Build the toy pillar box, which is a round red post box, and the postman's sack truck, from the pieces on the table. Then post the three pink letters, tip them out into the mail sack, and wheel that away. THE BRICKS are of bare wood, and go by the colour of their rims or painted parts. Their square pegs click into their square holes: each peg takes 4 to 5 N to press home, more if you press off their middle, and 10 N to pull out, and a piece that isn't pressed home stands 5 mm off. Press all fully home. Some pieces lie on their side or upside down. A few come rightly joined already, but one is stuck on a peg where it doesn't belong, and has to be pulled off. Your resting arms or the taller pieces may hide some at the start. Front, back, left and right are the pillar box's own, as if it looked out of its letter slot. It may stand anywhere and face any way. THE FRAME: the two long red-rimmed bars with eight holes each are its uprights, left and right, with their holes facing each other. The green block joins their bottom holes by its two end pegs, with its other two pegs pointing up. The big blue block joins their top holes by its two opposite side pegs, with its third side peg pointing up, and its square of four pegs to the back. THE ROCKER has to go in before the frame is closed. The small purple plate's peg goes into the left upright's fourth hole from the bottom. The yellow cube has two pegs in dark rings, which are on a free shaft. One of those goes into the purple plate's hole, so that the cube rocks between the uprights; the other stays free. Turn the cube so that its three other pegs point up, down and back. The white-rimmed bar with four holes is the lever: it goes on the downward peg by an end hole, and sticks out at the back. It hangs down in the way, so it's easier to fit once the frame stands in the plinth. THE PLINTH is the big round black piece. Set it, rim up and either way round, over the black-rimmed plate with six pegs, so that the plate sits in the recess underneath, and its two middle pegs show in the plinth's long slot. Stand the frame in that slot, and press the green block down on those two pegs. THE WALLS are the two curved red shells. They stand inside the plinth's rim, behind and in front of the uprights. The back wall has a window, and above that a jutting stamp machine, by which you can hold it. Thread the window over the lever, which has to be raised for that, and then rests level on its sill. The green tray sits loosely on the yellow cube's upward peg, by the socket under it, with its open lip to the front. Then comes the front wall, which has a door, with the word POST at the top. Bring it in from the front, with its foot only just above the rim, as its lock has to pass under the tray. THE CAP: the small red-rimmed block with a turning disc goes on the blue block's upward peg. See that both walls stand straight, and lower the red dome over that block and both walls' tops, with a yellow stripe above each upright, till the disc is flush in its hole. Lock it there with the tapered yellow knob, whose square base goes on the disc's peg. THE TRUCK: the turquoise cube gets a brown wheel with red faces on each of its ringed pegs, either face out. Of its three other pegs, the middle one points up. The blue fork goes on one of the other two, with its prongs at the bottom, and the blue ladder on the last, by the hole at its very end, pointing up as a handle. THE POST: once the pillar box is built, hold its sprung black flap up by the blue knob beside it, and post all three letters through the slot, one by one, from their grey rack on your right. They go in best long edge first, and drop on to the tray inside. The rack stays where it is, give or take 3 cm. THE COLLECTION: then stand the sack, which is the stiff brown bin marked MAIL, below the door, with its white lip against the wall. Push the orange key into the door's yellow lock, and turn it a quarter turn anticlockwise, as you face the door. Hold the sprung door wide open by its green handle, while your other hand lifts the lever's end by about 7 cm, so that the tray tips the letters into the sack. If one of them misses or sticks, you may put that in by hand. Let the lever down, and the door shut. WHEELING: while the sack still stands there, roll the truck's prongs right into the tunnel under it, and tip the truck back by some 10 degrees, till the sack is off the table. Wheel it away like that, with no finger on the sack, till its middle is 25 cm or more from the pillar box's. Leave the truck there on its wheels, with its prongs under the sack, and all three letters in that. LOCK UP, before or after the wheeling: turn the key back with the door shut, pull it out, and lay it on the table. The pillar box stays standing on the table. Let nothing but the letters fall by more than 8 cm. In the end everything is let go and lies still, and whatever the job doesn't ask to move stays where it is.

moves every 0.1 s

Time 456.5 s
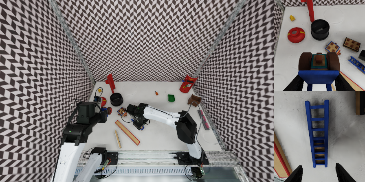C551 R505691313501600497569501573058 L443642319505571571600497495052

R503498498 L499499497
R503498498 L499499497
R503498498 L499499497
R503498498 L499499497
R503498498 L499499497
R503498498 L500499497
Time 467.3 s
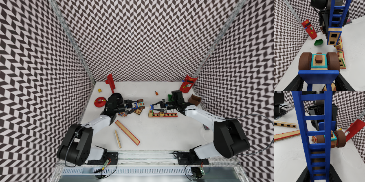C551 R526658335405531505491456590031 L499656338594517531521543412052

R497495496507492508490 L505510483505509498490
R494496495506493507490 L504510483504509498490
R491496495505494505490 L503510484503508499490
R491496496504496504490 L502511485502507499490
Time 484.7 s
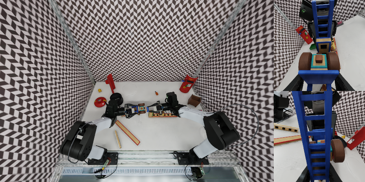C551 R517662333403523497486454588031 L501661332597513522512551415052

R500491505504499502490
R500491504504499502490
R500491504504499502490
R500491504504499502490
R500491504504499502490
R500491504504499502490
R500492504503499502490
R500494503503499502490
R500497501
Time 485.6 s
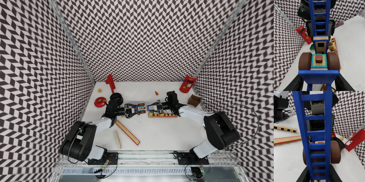C551 R517660334402522497487451586031 L501660332597513522512551415052

hold
hold
hold
hold
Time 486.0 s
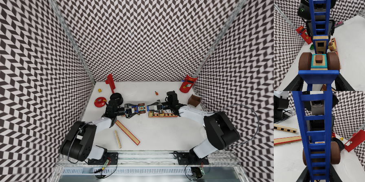C551 R517659334402521497486451586031 L501660332597513522512551415052

hold
hold
hold
R499500499
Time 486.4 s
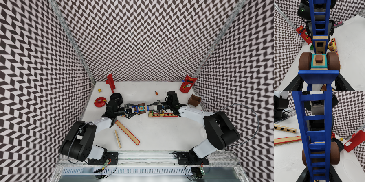C551 R517659334402521497487450586031 L501660332597513522513551415052

R498500499
R498499499
R497499499
R498498500
R497498500
R498498500
R498498500
R498498500
R498498500
R498498500
R498498500
R498498500
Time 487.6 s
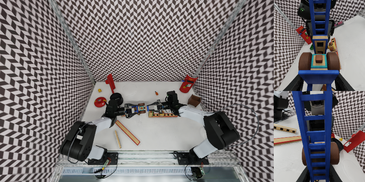C551 R517659334402520497487449585031 L501660333597513522513551415052

R498498500
R498499500
R498499500
R498499500
R498499500
R498499500
R498499500
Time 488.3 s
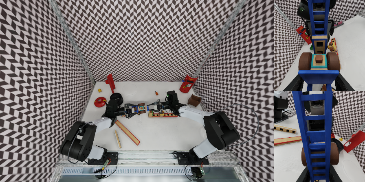C551 R517659334402520497487450585031 L501660333597513522513551415052

hold
hold
hold
hold
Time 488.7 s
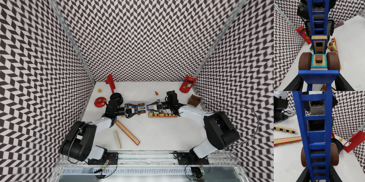C551 R516659335402521497487450586031 L501660333597513522513551415052

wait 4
R499500500
R498500500501499500490
R498500500
R497500500502499500490
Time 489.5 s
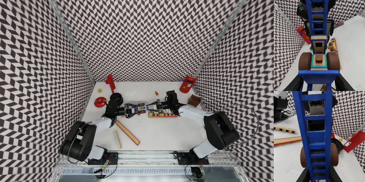C551 R516658335402521497487450586031 L501660333597513522513551415052

R498502500
R497502499
R498502499
R498502499
R498502499
R498502499
R498502499
R498502499
R498502499
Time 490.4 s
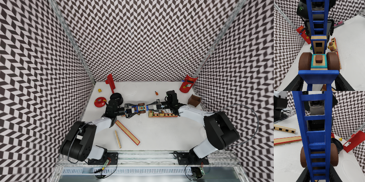C551 R516658335402521497487449585031 L501660333597513522513551415052

R498502499
R498502499
R499502499
R499501499
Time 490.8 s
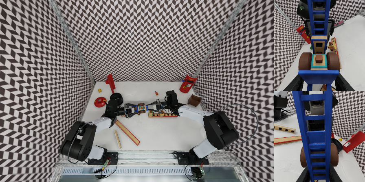C551 R516658335402521497487448585031 L500660333596513523513551415052

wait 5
R500502500500501500490 L500500500
R502503501 L499500500
R503503502499502499490 L498500501
R504504503499503499490 L498500501
R504504503499503499490 L498500500
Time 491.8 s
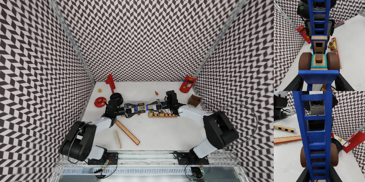C551 R516659335402521497487448584031 L500660333596513523513551415052

R504504503499503499490
R504504503
R504504502
R505503503
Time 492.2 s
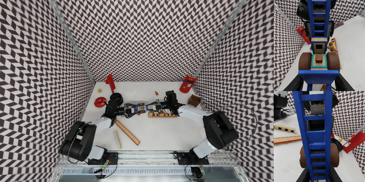C551 R515659335402521497486448584031 L500660333597513522512551415052

R506503504498503499490
R506503504498503499490
R506503504498503499490
R506503504498503499490
R507503504498503499490
R506504504498503499490
R505503503
R505503503
R505503503
R505503503
R505503503
R505503503
R505503503
R505503502
R505503502
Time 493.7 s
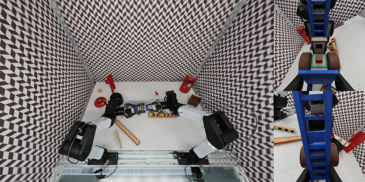C551 R515659335402521498487449585031 L500660333597513522512551415052

R504503502
R503503501
R503503501
R503503501
R503503501
R501502501500501500490
R499501500
R498500500
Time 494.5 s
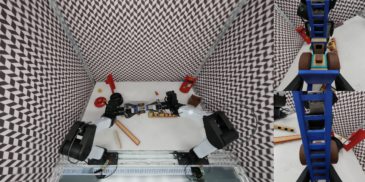C551 R516660336403522499488450586031 L500660332597513521512550415052

R496498499502499500490
R496497498502498501490
R495496498502498501490
R496496498502497501490
R496496498502497501490
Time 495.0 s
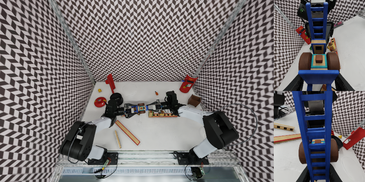C551 R516661336403523500489450586031 L500660332597513521512551415052

R496496498502497501490
R495495498503497501490
R495495498503497502490
R496495498503498502490
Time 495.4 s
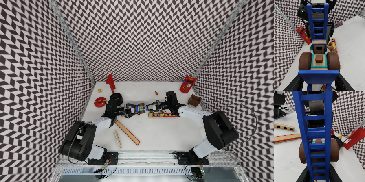C551 R516661336403523500488450586031 L500660332597513521512551415052

R495495498503498502490
R495495498502498502490
R496495498502497502490
R496495498502497502490
R496496498502497501490
R496495498502497502490
R495495497502497502490
R495495498502497502490
R495495498502497502490
R496495498502497502490
R496495498502497502490
R495495497502497502490
R495495497502497502490
R495495498502497502490
R496495498502497502490
R496495498502497502490
R495495497502497502490
R495495497502497502490
R496494498502497502490
R499497500501499501490
R502499502501500500490
R502500502
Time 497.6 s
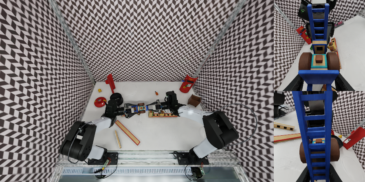C551 R516661336403524501488450586031 L500660333597513522512551415052

R502499501
R502498500
R502497499
R501496498
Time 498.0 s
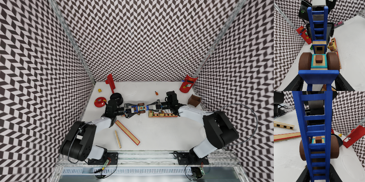C551 R517662337403524501489451586031 L500660333597513522512551415052

R499494497501497502490
R498493496502497503490
R497491495502496503490
R496490494502495503490
R495489493502495504490
R495488493502494504490
R496488494502494504490
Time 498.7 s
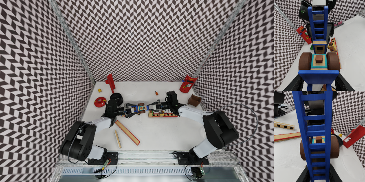C551 R517662336403524501489451586031 L500660333597513522512551415052

R496488494502494504490
R496488495502495504490
R496488495502495504490
R496489496502496504490
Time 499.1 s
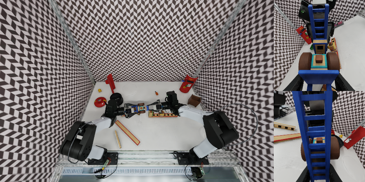C551 R517661336403523500488451586031 L500660333597513522512551415052

R496489496502496504490
R496489496502496503490
R496490496502496503490
R496490496502496503490
R496490496502496503490
R496490496502496503490
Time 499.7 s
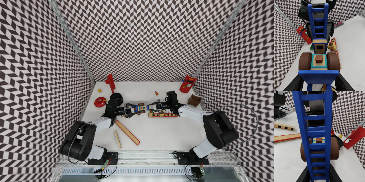C551 R517661336403523500488451586031 L500660333597513522512551415052

R496490496502496503490
R496491496502496503490
R497492497502497502490
R498495497502498502490
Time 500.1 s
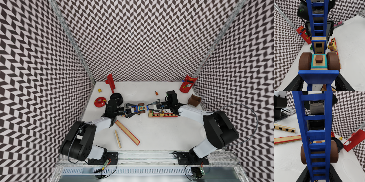C551 R517659335402521498487450586031 L500660333597513522512551415052

R498497498
R498497498
R499498498
R499499498
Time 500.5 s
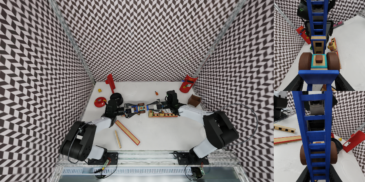C551 R516659336402520497487449585031 L500660333597513522512551415052

R499499498
R499500498
R499499498
R499500498
R499500498
R499500498
R499500498
R499500498
R499500499
hold
R499501499
hold
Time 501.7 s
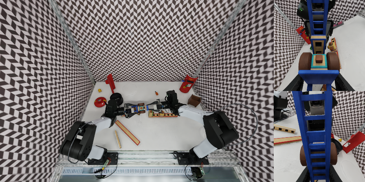C551 R516658335402520497487448585031 L500660333597513522512551415052

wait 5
R500502499
hold
hold
R500502500
R500502500
hold
R500502500
R500502500
hold
R500502500
R501502500
R501502500
hold
hold
hold
hold
R501501501
R502501502
R503502503500501499490
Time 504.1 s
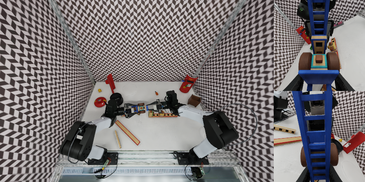C551 R516658335402520496487449585031 L500660333597513522512551415052

R503501503
R502500503
R502500502
R502500503
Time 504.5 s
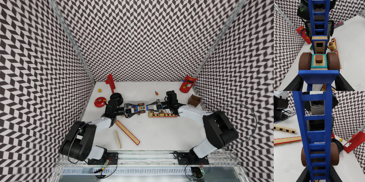C551 R516659335402520496486449585031 L500660333597513522512551415052

R502499503
R502499503
R502500503
R502499503
R502500503
R502500503
R502499503
R502499503
R502500503
R502500503
R502500503
R502500503
R502499503
R502499503
R502499503
R502499503
R502499503
R502499503
R501499502
R501498502
